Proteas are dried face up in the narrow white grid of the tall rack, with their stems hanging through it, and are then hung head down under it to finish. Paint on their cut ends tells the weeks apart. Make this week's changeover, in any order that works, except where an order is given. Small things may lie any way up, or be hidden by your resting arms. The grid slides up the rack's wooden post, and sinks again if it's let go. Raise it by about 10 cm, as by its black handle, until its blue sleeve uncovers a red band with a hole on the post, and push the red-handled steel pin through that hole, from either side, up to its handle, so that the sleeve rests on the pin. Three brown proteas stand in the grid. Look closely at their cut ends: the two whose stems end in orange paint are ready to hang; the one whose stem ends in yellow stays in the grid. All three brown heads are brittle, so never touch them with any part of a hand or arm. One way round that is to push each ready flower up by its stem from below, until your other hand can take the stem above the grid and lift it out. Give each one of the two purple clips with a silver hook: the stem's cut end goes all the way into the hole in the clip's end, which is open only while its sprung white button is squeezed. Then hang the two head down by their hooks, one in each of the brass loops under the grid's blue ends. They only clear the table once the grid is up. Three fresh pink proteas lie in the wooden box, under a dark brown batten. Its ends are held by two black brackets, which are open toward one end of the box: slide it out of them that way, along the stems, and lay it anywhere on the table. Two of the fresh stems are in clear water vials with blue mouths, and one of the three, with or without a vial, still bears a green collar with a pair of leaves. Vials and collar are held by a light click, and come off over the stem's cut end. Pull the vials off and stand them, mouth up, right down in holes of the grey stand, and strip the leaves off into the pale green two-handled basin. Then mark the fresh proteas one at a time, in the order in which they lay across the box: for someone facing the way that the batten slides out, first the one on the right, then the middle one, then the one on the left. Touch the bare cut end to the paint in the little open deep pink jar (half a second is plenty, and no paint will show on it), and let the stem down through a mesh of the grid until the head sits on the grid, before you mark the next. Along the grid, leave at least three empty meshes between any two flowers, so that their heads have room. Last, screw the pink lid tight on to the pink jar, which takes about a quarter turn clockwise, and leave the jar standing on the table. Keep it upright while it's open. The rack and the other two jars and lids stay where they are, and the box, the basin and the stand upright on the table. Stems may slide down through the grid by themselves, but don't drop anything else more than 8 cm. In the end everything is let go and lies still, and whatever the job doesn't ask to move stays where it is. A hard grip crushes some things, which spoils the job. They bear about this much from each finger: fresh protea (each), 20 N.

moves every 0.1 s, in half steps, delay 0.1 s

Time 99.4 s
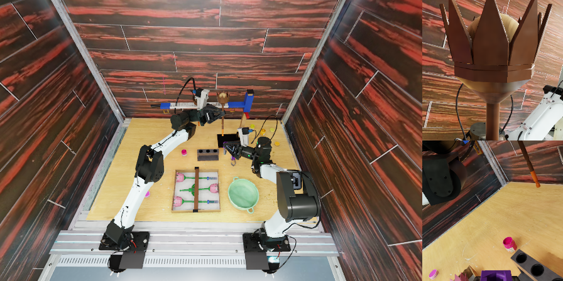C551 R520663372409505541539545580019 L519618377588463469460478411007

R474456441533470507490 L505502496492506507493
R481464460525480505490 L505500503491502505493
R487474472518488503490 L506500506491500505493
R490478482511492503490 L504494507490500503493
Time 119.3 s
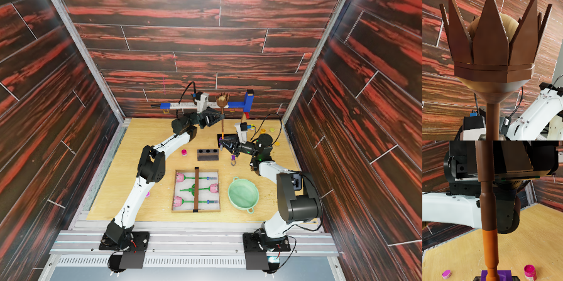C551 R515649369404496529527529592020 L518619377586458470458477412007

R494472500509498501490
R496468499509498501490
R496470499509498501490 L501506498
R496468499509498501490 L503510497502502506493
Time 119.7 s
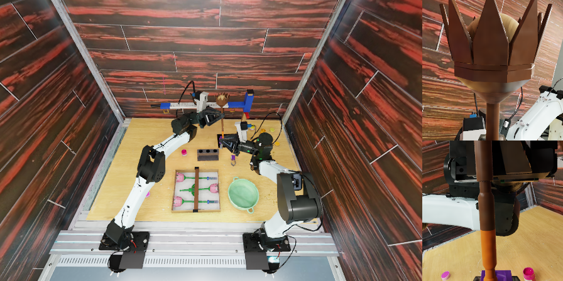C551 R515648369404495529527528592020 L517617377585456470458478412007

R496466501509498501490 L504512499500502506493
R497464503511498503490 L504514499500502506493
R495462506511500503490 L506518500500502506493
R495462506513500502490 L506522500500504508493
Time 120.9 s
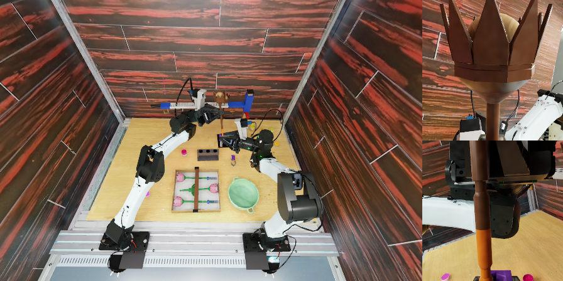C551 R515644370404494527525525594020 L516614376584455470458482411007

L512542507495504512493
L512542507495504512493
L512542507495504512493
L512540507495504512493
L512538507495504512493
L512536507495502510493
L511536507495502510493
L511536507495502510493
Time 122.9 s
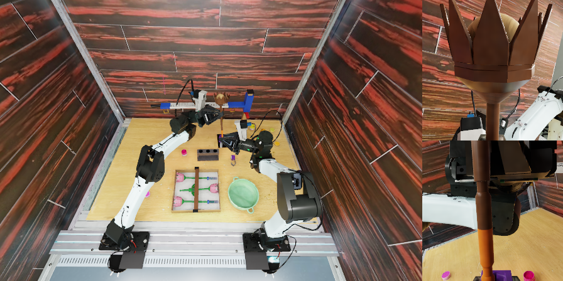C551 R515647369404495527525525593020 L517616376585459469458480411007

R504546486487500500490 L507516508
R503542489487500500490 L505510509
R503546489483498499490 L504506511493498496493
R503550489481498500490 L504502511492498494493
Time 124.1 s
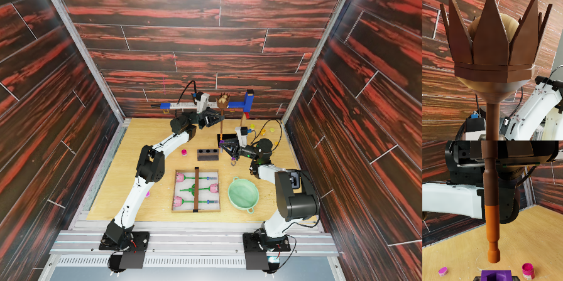C551 R516653367405494530527525593020 L518620375587463467457478412007

R500542492479496498490 L499488511493496490493
R500542492479496498490 L499484511495496489493
R500542492479496498490 L499484509495496489493
R500542492479496498490 L499484509495496489493
R500542492479496498490 L499484509495496489493
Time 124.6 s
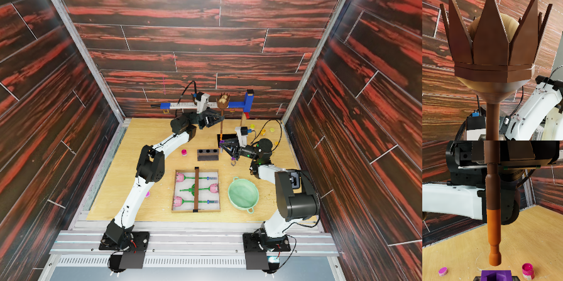C551 R516653367405494530527526593020 L518620375587464467457478412007

R500536492481496500490 L499484511495496489493
R500526494485496498490 L499484511495496489493
R500514494491496499490 L499484509495496489493
R498508494496496499490 L499484509495496489493
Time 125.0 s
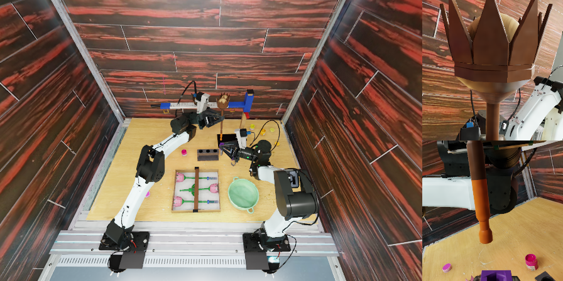C551 R516657367405497530527532591020 L518620375587464467457478412007

R498504494 L499484509495496489493
R498504494 L499484509495496489493
R498504494 L499484511495496489493
R498504494 L499486509495496491493
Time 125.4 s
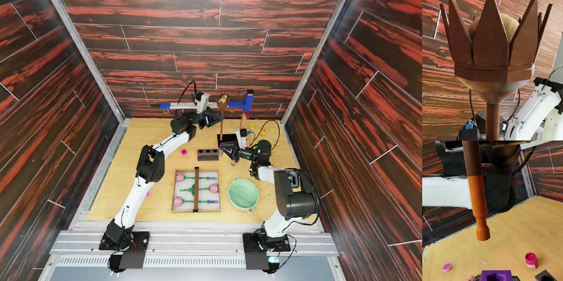C551 R516657367405497530527533590020 L518620376587462468458478412007

R498504494 L500490506498498492493
R498504494 L500492506498498494493
R498504494 L499492504498498494493
R499504496 L499490504498498494493
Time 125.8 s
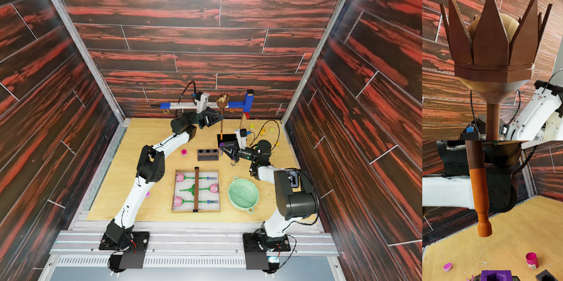C551 R516657366404497529527533591020 L518620376587461468458477412007

L499490504498498494493
L499490504498498494493
L499490504498498494493
L499490504498498494493
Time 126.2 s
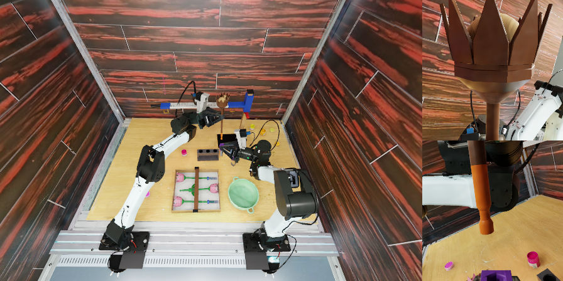C551 R516658366404497529526533591020 L517620376586461469458477412007

L501492502
L500494500
hold
hold
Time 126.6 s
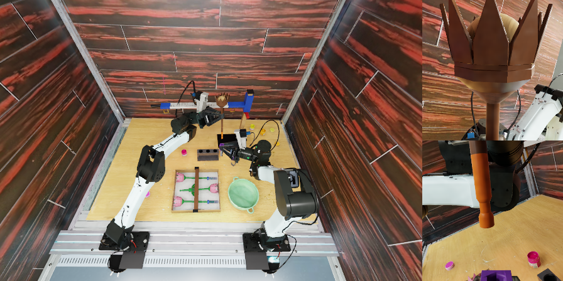C551 R516658366404497529526533591020 L517619377586459470458477412007

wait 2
R498492501
R494486500
R492476502
R492464502
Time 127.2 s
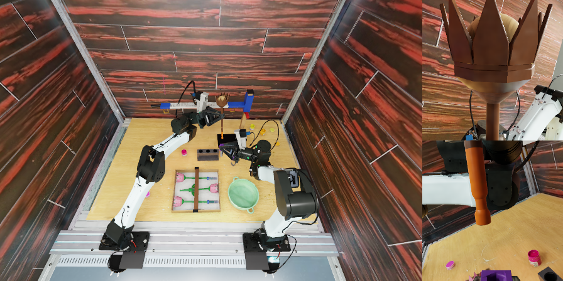C551 R516659366404498529526535590020 L518619377586459470458477412007

R493456504
R492448502509500501490
R494454502509500501490
R494462500509500501490
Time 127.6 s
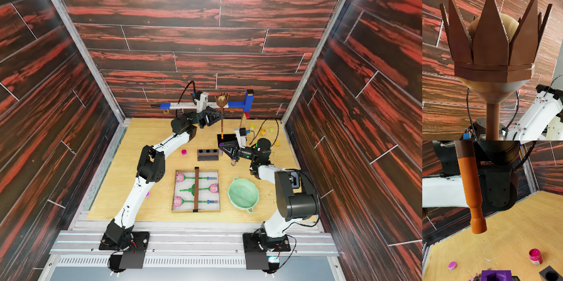C551 R516657367404499529526537589020 L518619377586459470458478412007

R494466500509500501490
R494466500509500501490
R494464500511500501490
R494464500511500501490
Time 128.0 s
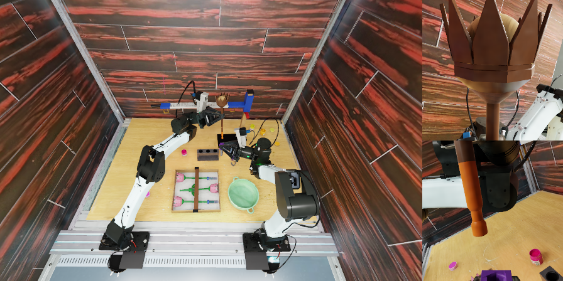C551 R516657367404499529526538589020 L518619377586459470458478412007

R494464500511500501490
R494464500511500501490
R494462500511500501490
R494462500513500500490
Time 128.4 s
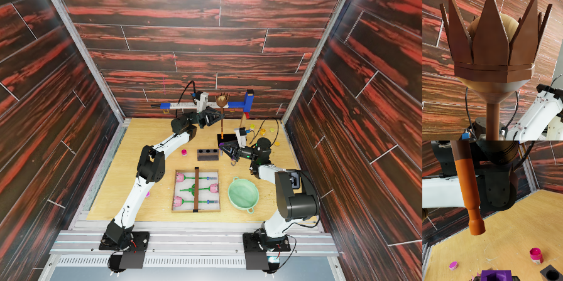C551 R516657367404499529526539588020 L518619377586459470458478412007

R494462500513500502490
R493462498513500502490
R493462498513500502490
R493462498513500502490
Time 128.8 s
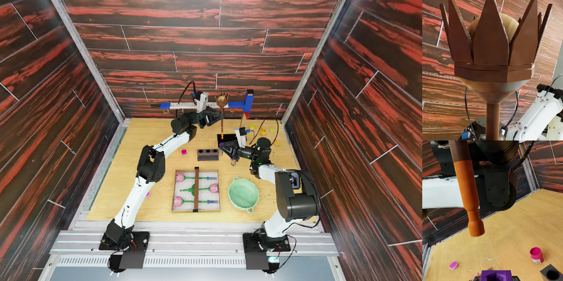C551 R516657367404499529526539588020 L518619377586459470458477412007

R493462498515500502490
R493462498515500502490
R493462498515500502490
R493462498515500502490
R493462498515500502490
R496464499513500500490
R499472502511500501490
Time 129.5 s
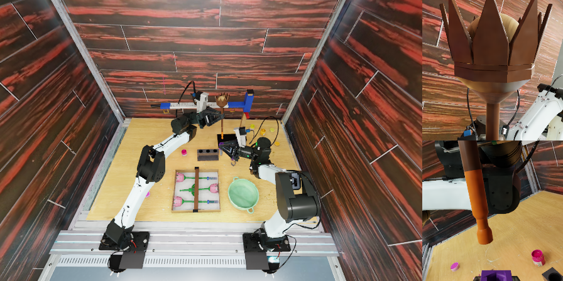C551 R515654366404498528525536590020 L518619377586459470458478412007

R499488502506502500490
R501500502
hold
hold
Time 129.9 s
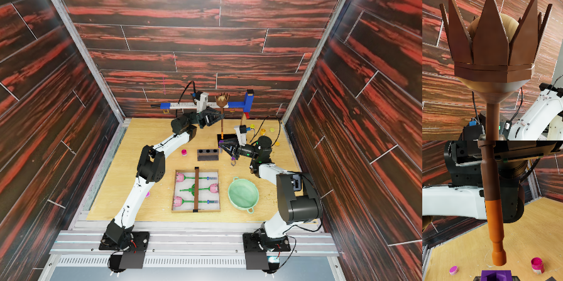C551 R515652366404497528525534591020 L518619377586459470458478412007

hold
R501504502
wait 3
R499502502
R497502503
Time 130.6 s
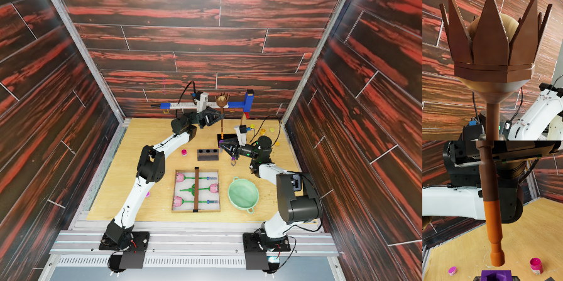C551 R515652367404497529526534591020 L518619377586459470458478412007

R497502503
R497500503
hold
hold
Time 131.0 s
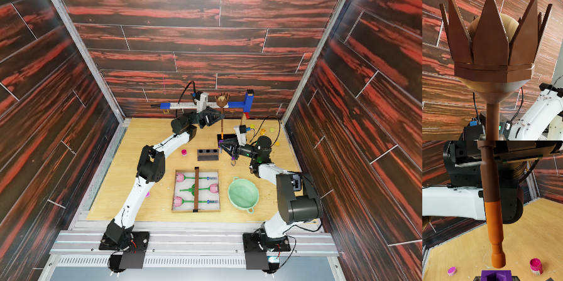C551 R515652367404497529526533591020 L518619377586459470458478412007

hold
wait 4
R501504502
R501506502
R501504502
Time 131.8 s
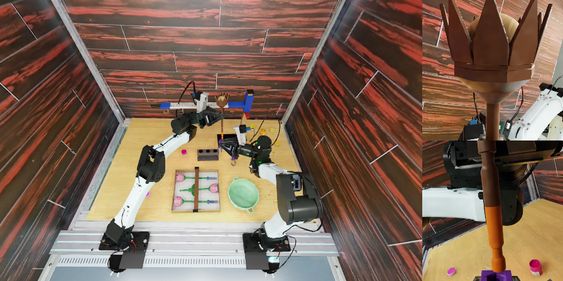C551 R515652367404497529526533591020 L518619377586459470458478412007

R501504502
R501504502
R500504500
R500504500
R500504500
R500504500
R500504500
R500504500
R500504500
R500504500
hold
R500504500
hold
R501498502
R499492504502500501490
R499486504504500501490
R497480505506500500490
R497476505509502501490
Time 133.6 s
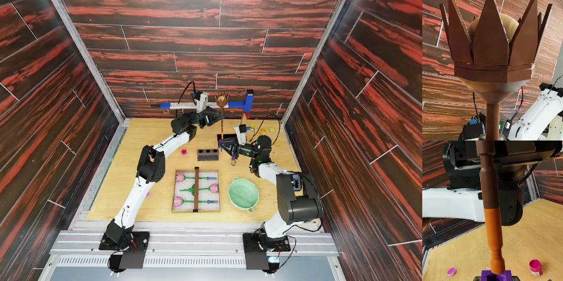C551 R515651367404497529526532591020 L518619377586459470458478412007

R499480504506502500490
R499480502506502500490
R499474502509500501490
R498474501509500501490
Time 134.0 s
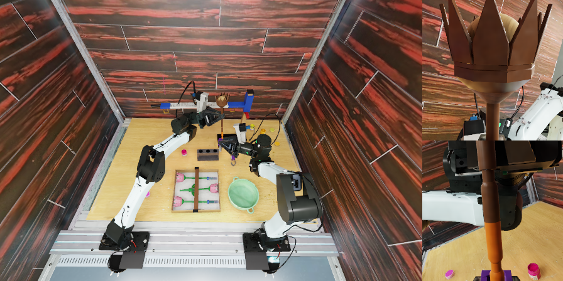C551 R514650368404496529527531591020 L518619377586459470458478412007

R498472501509500501490
R499470502511500501490
R499472502511500501490
R499466502511500503490
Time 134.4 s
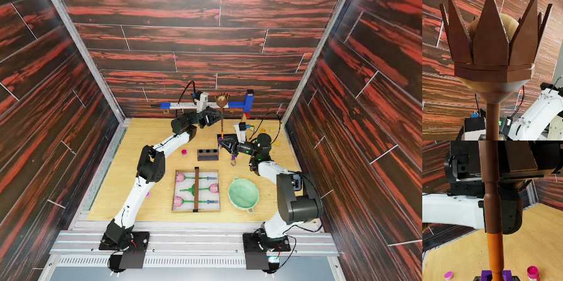C551 R514649368404496529526530592020 L517618377586458470458478412007

R501462504513500502490
R501462504513500502490
R500500500500500500490 L501504498
R500500500 L501506498
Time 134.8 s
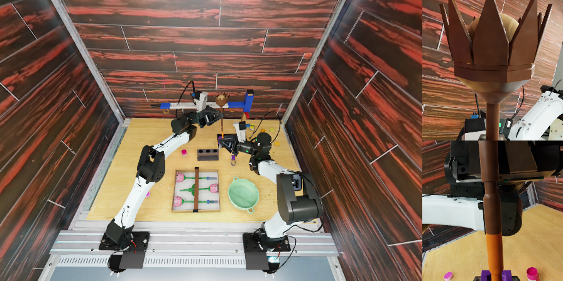C551 R514648369404496529526530592020 L517618377585457471458478412007

L501506498
L501506498
L502506499
R502496499 L502504499
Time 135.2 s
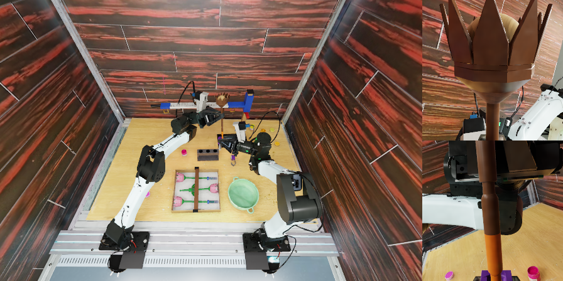C551 R514649369404496529526531591020 L517618377586458470458478412007

R502496499 L502504499
L502504499
R500498500500500500490 L502504499
R500500500 L502504499
L502504499
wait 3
L501504502
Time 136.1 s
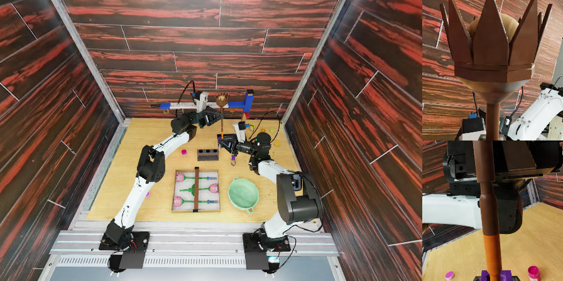C551 R513649369404496529526531591020 L517618376586459469458478412007

L501504502
L501504502
L501504502
L501504502
L501504502
L501504502
L501504502
L501504502
L501504502
L501504502
L501504502
L501504502
L501504502
L501504502
hold
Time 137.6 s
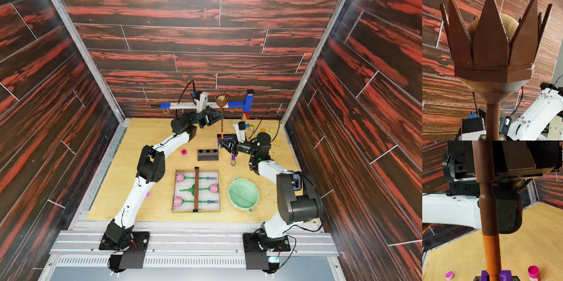C551 R513649369404497529526531591020 L517618377586458470458478412007

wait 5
R503510497
R506520494498500501490
R508530491
R507534489
R506538492492500500490 L498494501
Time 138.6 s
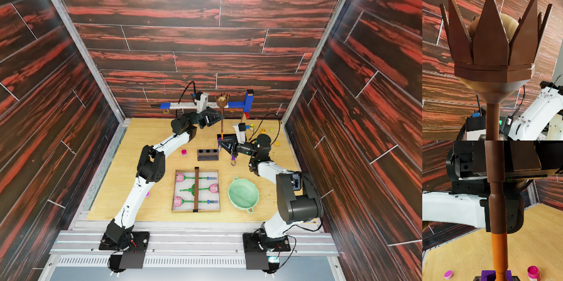C551 R514650367404495528526528592020 L518620376586460469458477412007

R506540492489500499490 L499492502
R505536494487500500490 L499490502
R505536496487500498490 L499490502
R507538496485500498490 L499490502
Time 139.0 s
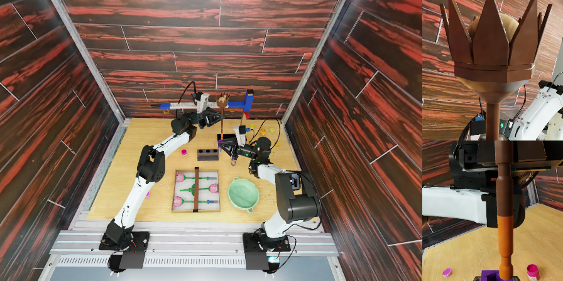C551 R514652366404495528526527593020 L518620376586460469458477412007

R507544496485498498490 L499490502
R507542496485498498490 L499490502
R505536496485498498490 L499490502
R503528495487498500490 L499490502
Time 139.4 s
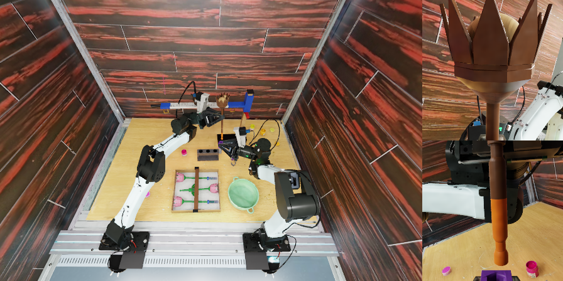C551 R515654366404495529527529592020 L518620376586460469458477412007

R503526495487498500490 L499490502
R503526495487498500490 L499490502
R503526495485498498490 L499492502
R503528495485498498490 L499494502
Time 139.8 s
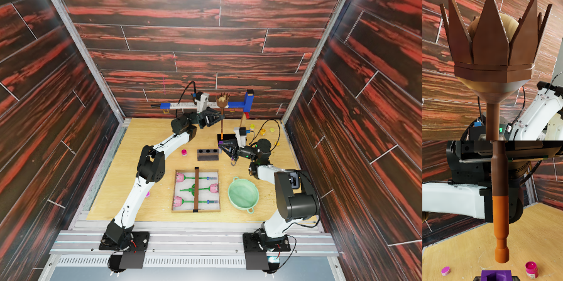C551 R515654366404495529527527592020 L518619376586460469458478412007

R503528495485498498490 L499496502
R503528495483498499490 L499498504
R503528497483498499490 L499498502
R503528495483498499490 L499498502
R503528497485498498490 L499498504
R501528496485498498490 L499498504
R503528497485498498490
R503528497483498499490
R503528495483498499490 L499500504
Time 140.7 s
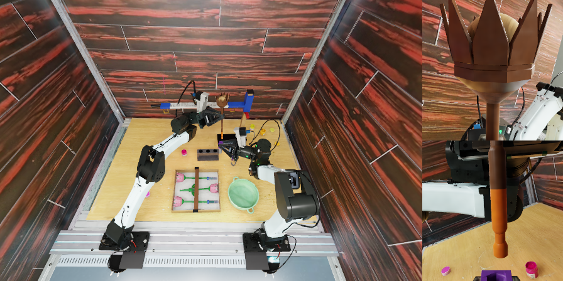C551 R515654366404495529527527592020 L518619376586460469458478412007

R503528495483498499490
R503528497485498498490
R503528497485498498490
R503528497485498498490
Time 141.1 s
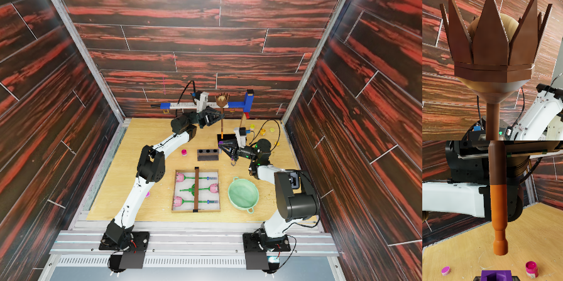C551 R515654366405495529527528592020 L517618376586459469458478412007

R503528497483498499490
R501528498485498498490 L501504502
R501526496485498498490 L501504502
R501526496485498498490 L501504502
R501524496485498498490 L501504502
R501524498485498500490 L501504502
R501522498487498500490 L501504502
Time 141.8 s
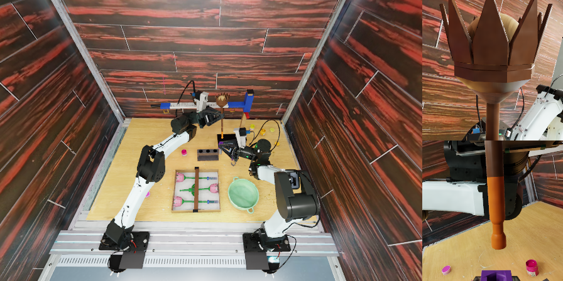C551 R515654366404495529527528592020 L517618376586459469458478412007

R501522498487498500490 L501504502
R501520496489498499490 L501504502
R501520496489498499490 L501504502
R501526496485496498490 L501504502
R502530493483496499490
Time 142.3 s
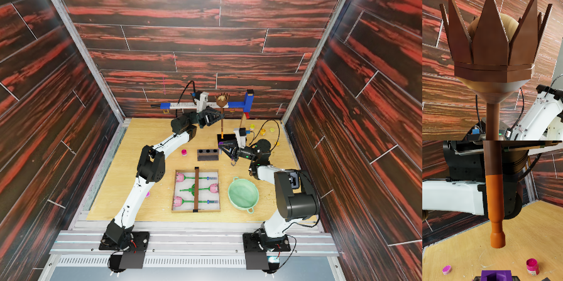C551 R515655366404495529527529592020 L517619377586459469458478412007

R502532493480496498490
R503532495480496498490
R501528496483496499490
R499518496489498499490
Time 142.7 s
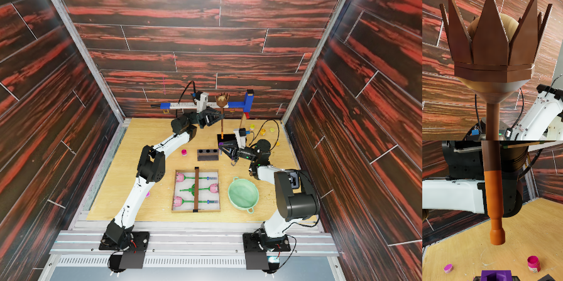C551 R515656366404496529526531591020 L518619377586459470458478412007

R497510497494498500490
R497508497
R497508497
R497508497494498500490
R497508497
R497508497
R497508497494498500490
R497508497
R499508496
R499508498
R499508498
R499508498
R499508498
R499508498
R499508498
R499508498
R499506498
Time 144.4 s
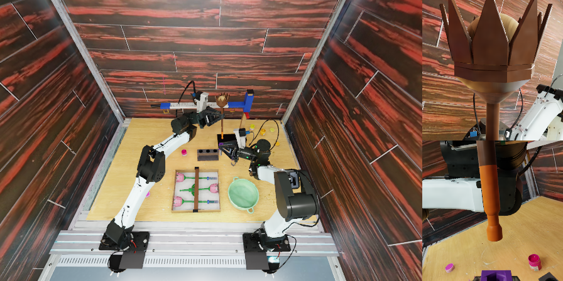C551 R515656366404497529526533591020 L518619377586459469458478412007

R499506498
R500506500
R500506500
R500504500
R500504500
R500504500
R500504500
R500504500
R500504500
R505494503
R512484505
R512474505
R514464506
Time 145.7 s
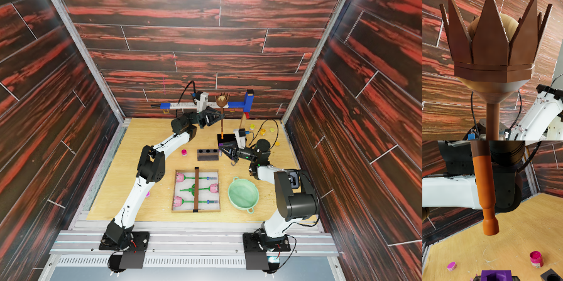C551 R515658366404498529526536590020 L518619377586459469458478412007

R510460505506500500490
R507460502509500501490
R504464499511500501490
R504466499511500501490
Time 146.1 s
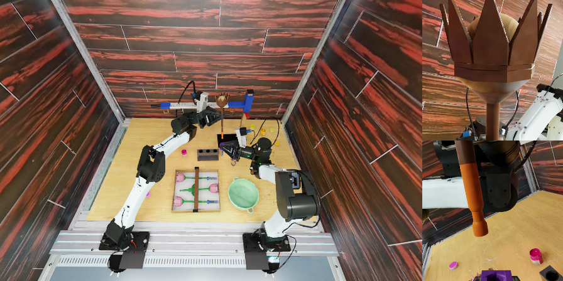C551 R516657367404499529526538589020 L518619377586459469458478412007

R504466499511500501490
R504466501511500501490
R504466501511502501490
R502466501511502501490
R504466501513502500490
R504466501513502500490
R504466501513502500490
R504466501513502500490
R502466501513502500490
R502466501513502500490
R504466501513502500490
